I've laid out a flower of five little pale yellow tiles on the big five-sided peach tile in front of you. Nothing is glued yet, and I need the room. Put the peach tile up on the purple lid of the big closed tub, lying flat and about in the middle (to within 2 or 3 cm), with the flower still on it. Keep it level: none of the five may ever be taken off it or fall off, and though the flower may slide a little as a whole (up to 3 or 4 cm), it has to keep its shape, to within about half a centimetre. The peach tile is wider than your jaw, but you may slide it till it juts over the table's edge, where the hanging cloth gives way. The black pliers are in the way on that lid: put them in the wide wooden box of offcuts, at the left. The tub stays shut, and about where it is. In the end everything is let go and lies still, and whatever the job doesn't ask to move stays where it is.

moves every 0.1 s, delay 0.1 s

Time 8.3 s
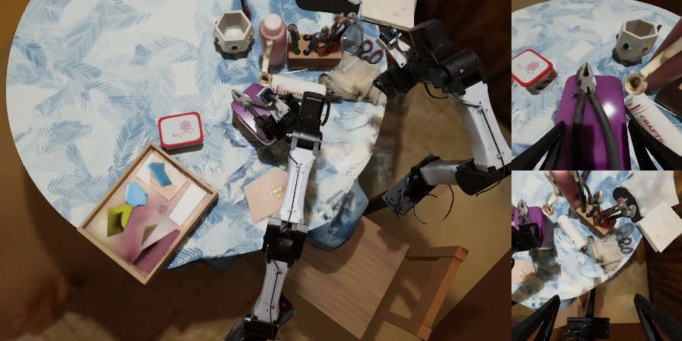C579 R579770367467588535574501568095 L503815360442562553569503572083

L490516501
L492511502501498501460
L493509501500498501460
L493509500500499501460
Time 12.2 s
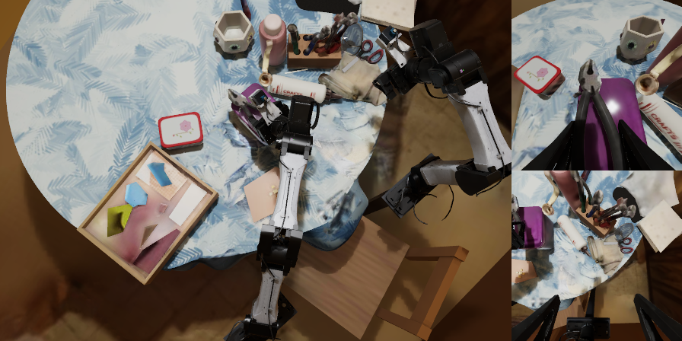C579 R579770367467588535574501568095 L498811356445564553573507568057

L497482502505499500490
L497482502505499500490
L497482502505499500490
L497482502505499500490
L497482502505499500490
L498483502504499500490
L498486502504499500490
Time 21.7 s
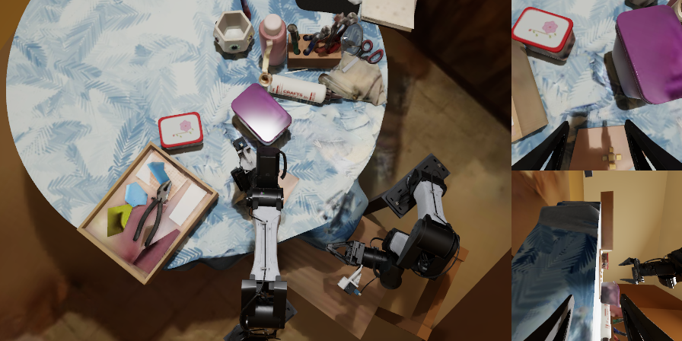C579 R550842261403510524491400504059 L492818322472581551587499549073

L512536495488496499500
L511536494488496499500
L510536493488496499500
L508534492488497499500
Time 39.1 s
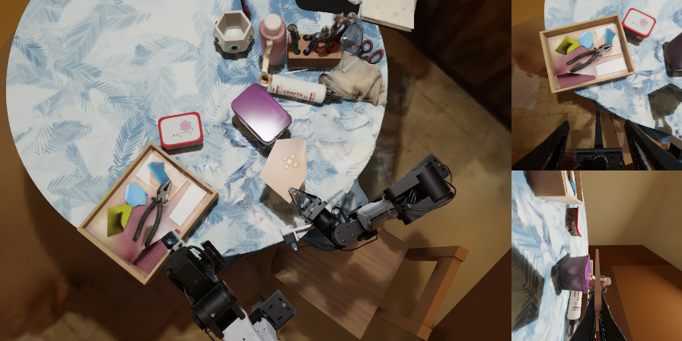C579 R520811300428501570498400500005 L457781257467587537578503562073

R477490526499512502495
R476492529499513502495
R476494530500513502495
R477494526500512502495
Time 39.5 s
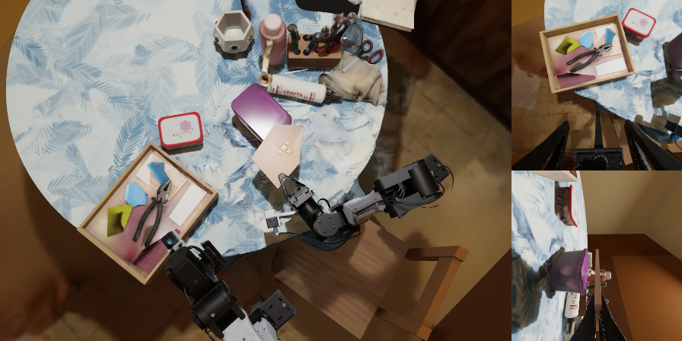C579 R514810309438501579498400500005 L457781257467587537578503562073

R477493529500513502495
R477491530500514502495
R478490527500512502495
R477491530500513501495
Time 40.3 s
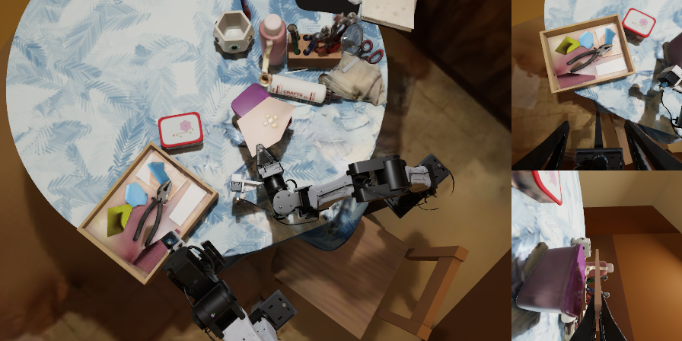C579 R499810330466501594499400500005 L457781257467587537578503562073

R485502516500507501495
R488504513500504501495
R491503510
R491502507
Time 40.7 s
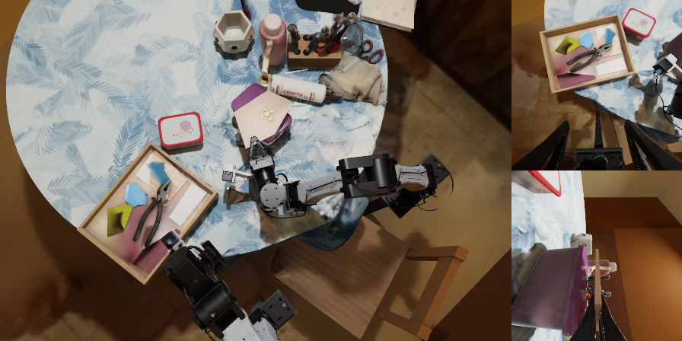C579 R496814336472501596497400500005 L457781257467587537578503562073

R491498504500501503495
R491497501500500504495
R492497500499499504495
R494497500499499504495
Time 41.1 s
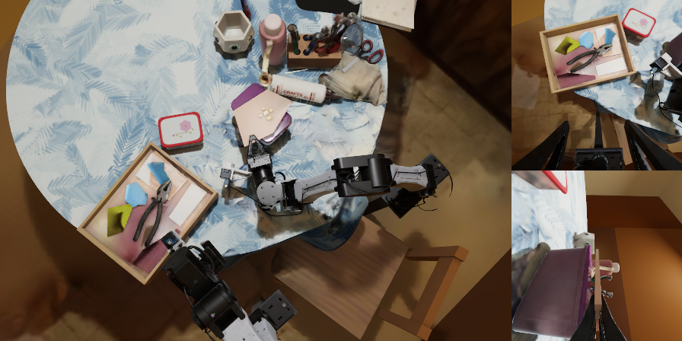C579 R495817337473501596495400500005 L457781257467587537578503562073

R494498500499499504495
R494499500500499504495
R494498500500499504495
R494496500500499504495
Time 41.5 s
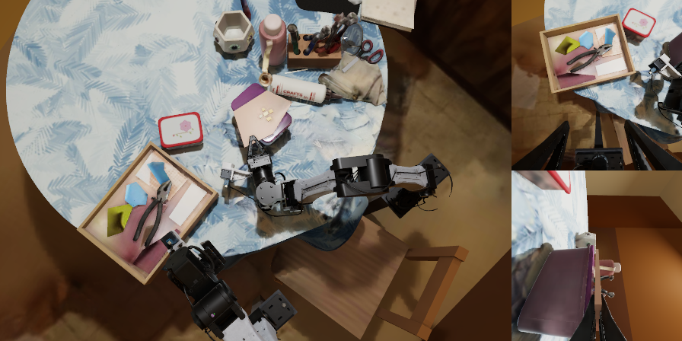C579 R495820337473502596495400500005 L457781257467587537578503562073

R494491500500499505495
R494490500500499504495
R494490500500499504495
R494490500500499504495
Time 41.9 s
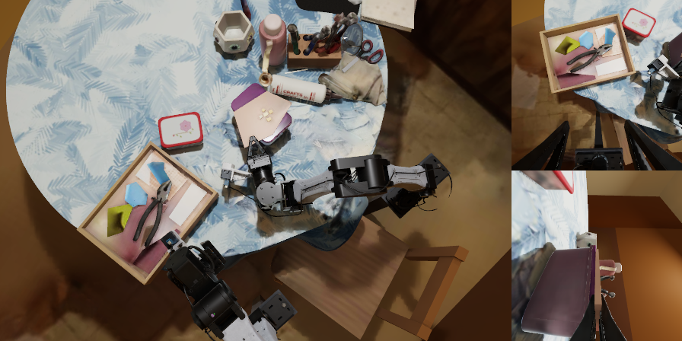C579 R495820337473502596495400500005 L457781257467587537578503562073

R495490500500499504495
R494490500500499504495
R494491499500499505495
R494491500500499505495
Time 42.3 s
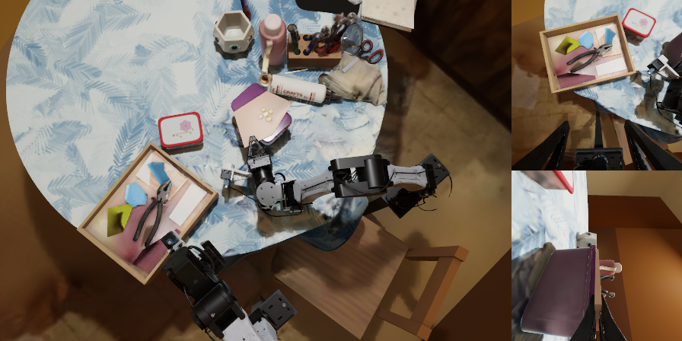C579 R495820337473501596495400500005 L457781257467587537578503562073

R495491500499499505495
R495490500499499504495
R494490500500499504495
R494490500
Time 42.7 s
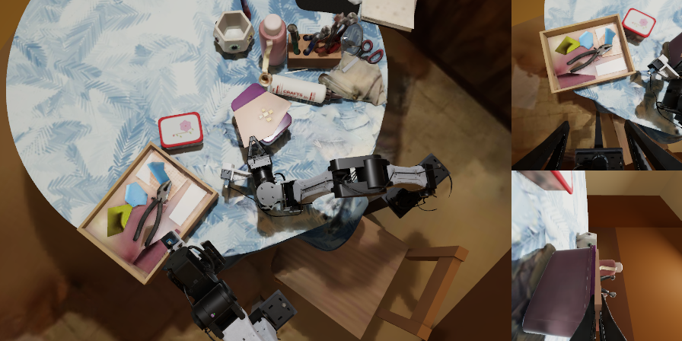C579 R495820337473501596497400501005 L457781257467587537578503562073

R494490500
R494490500500499503495
R494490500500499504495
R495491500499499504495
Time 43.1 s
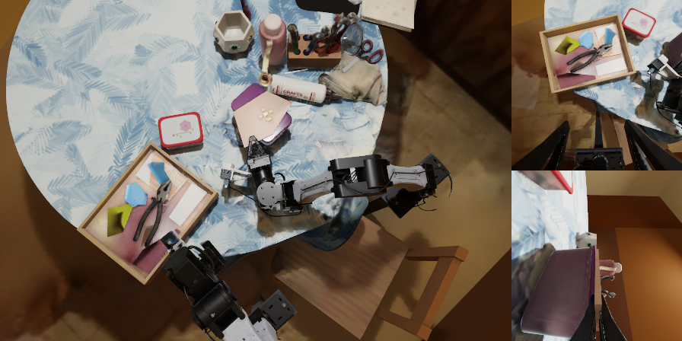C579 R494819337473501596496400500005 L457781257467587537578503562073

R496492499499499504495
R496492499499499503495
R496492499500499503495
R496491499500499503495
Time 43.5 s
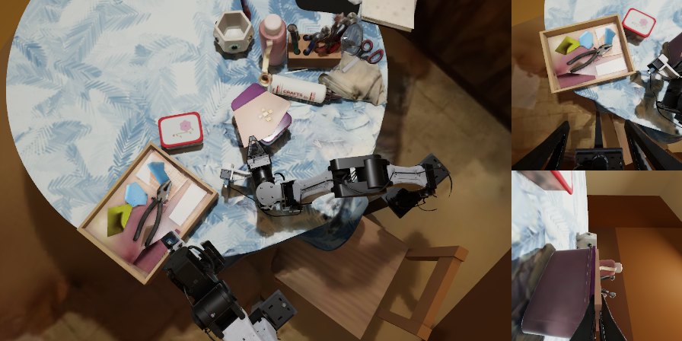C579 R494820337473501596496400500005 L457781257467587537578503562073

R495490499500499503495
R496491499500499504495
R496491499500499504495
R496491499500499504495
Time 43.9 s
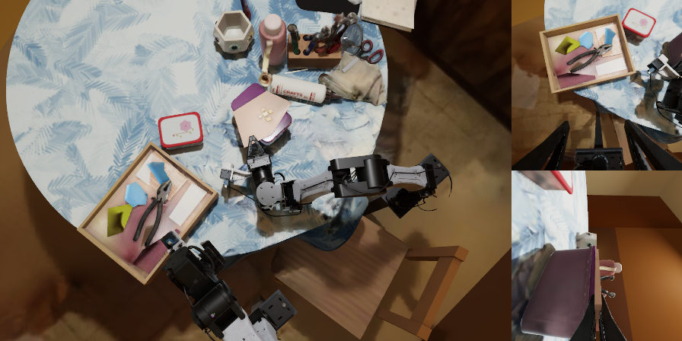C579 R494819337473501596496400500005 L457781257467587537578503562073

R496492499499499503495
R496493499499499503495
R496493499
R496491499500499503495
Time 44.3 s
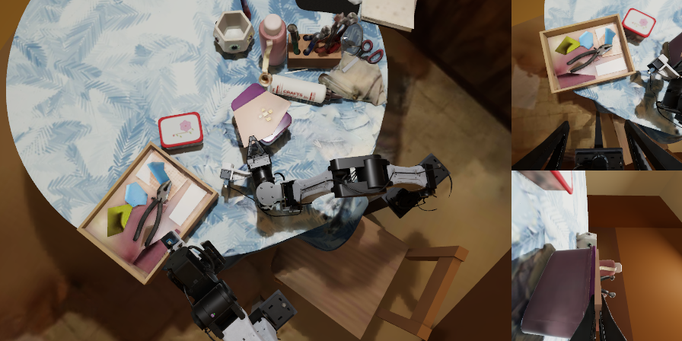C579 R494820337473501596496400500005 L457781257467587537578503562073

R496490499500499503495
R496490499500499503495
R496491499500499504495
R495491499500499504495
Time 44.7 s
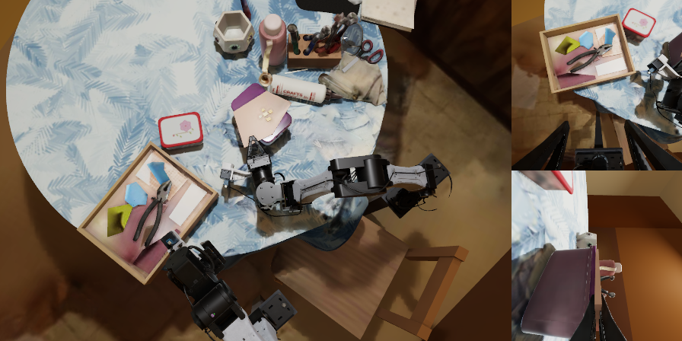C579 R494820337473501596495400500005 L457781257467587537578503562073

R496491499500499504495
R496492499499499503495
R496492499499499503495
R496493499499499503495
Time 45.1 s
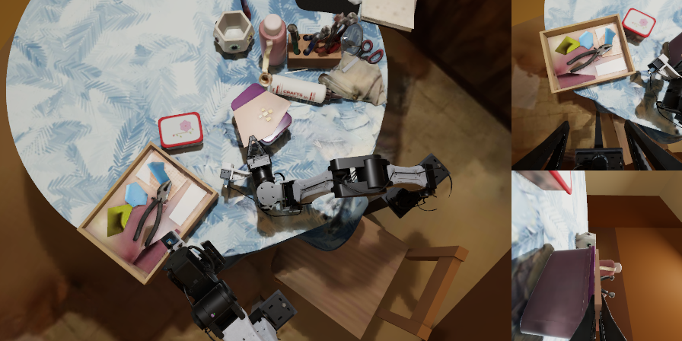C579 R494819337473501596496400500005 L457781257467587537578503562073

R496491499500499504495
R496490499500499503495
R496490499500499503495
R496491499500499503495
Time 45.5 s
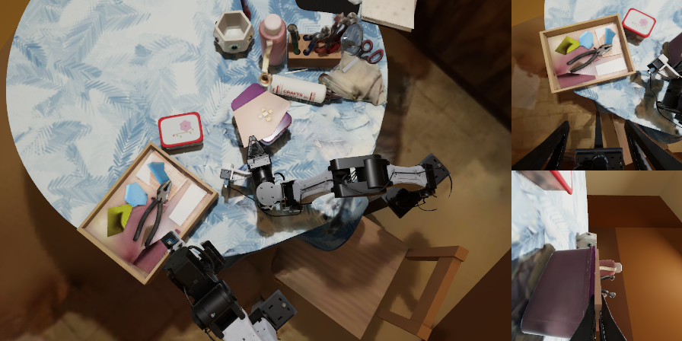C579 R494820337473501596496400500005 L457781257467587537578503562073

R496491499500499503495
R496494499500499504495
R496496499500499504495
R496497499499499504514
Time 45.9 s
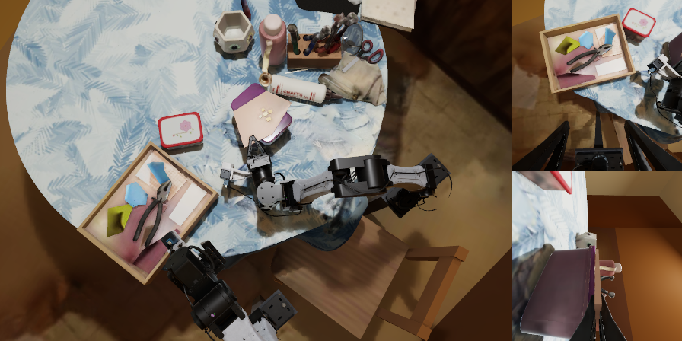C579 R494819337473501596496400500005 L457781257467587537578503562073

R496496499499499503507
R496495499499499503505
R496495499
R496494499
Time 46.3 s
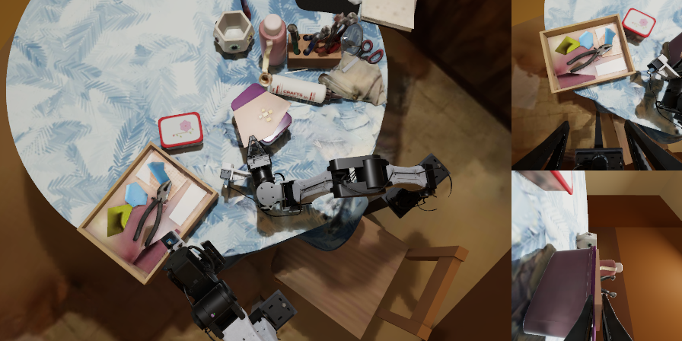C579 R494820337473501596497400500012 L457781257467587537578503562073

R496494499
R496494499
R496494499500499502527
R496494499500499502527
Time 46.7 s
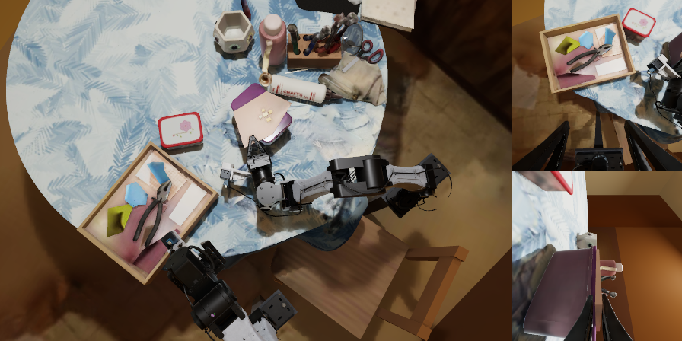C579 R494820337473501596497400501024 L457781257467587537578503562073

R496494499500499502516
R497495499
R497495499
R497496499
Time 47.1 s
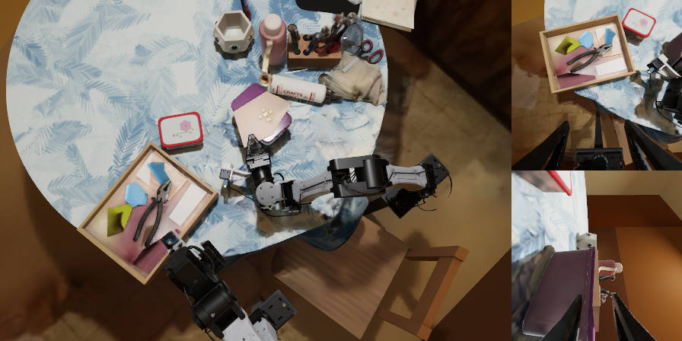C579 R494820337473501596497400500040 L457781257467587537578503562073

R497496499
R499495489500496502511
R501494478500493502511
R503492465500488501523
R505489454500485501517
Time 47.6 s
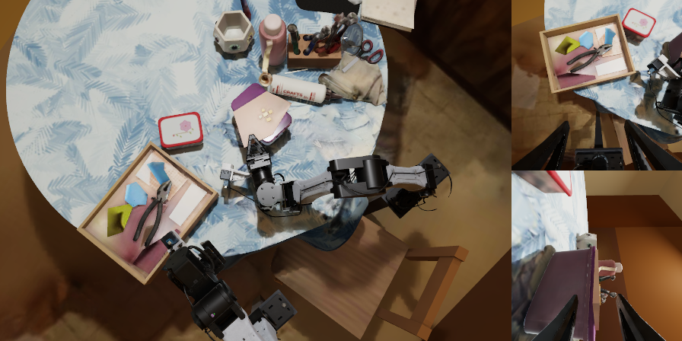C579 R495821334470501596496400500058 L457781257467587537578503562073

R503483458500486503509
R502459466499487506519
R503441474499489506519
R503436480499491504519
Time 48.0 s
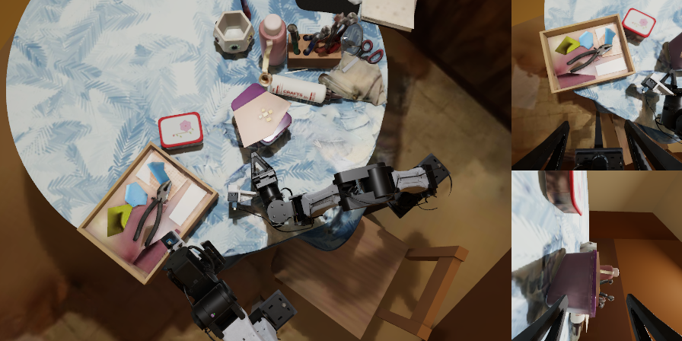C579 R497816323459501591496400500085 L457781257467587537578503562073

R502440483499492503510
R501466487500493499505
R500487491501495497500
R499498494501496496500
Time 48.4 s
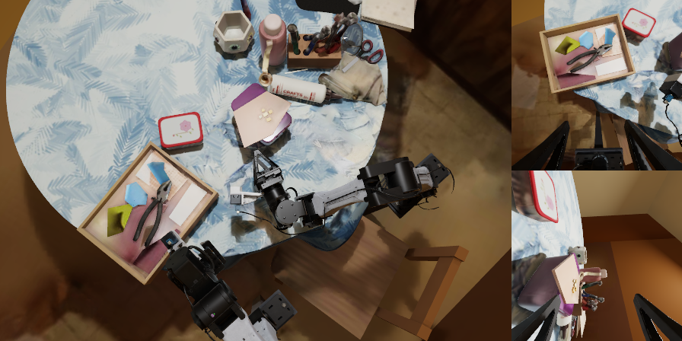C579 R497801320455500589501400501094 L457781257467587537578503562073

R499499494501497498500
R500498495500497498500
R500497495500497499500
R500497495500497499500
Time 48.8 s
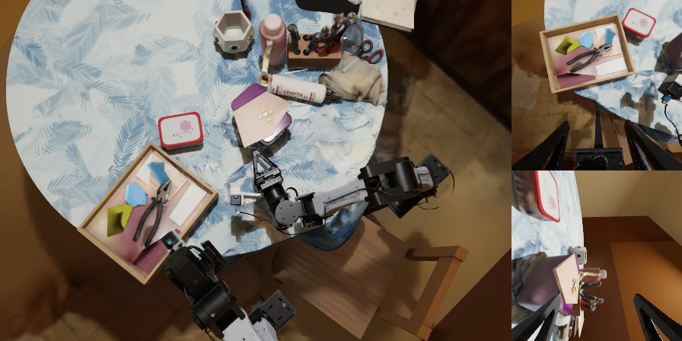C579 R497802320454501589498400500094 L457781257467587537578503562073

R500496495500497501500
R500495495500497501500
R500495495500497501500
R500495495500497501500
R500495495500497501500
R500495495500497501500
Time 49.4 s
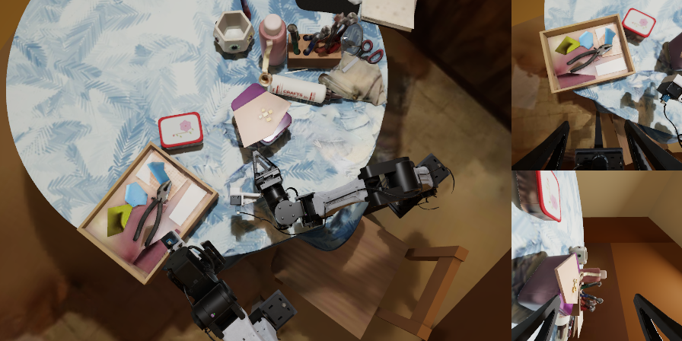C579 R497802320454501589498400500094 L457781257467587537578503562073

R501496495
R501495496
R501494498
R501493499
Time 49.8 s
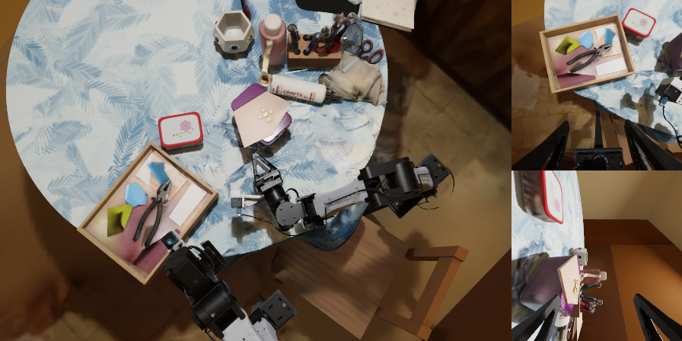C579 R497803318452501588497400499094 L457781257467587537578503562073

R501493500
R501493500
R501493500
R501494500
R501493500
R501494500
R501495500
R501495500
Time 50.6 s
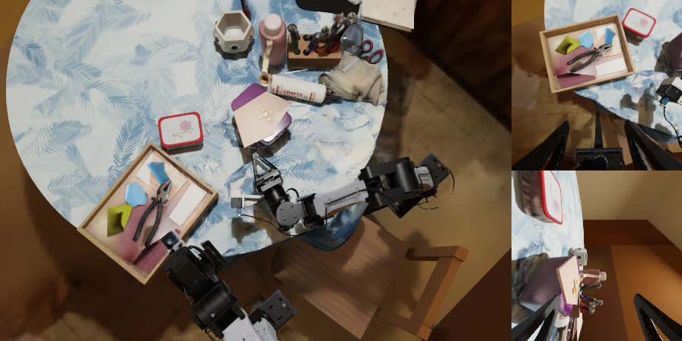C579 R497802318452501588497400500094 L457781257467587537578503562073

R501496500
R501496500
R501498500
R501498500
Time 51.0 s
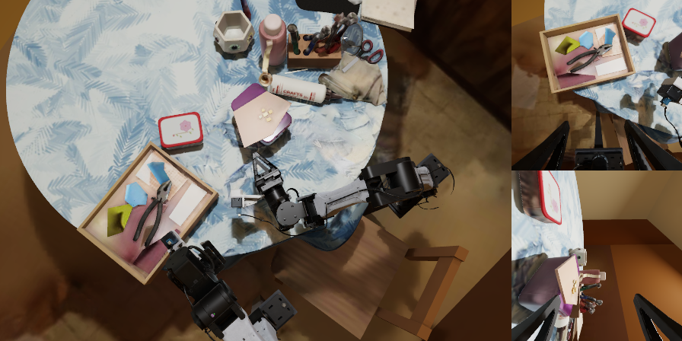C579 R497802318452501588498400500094 L457781257467587537578503562073

done
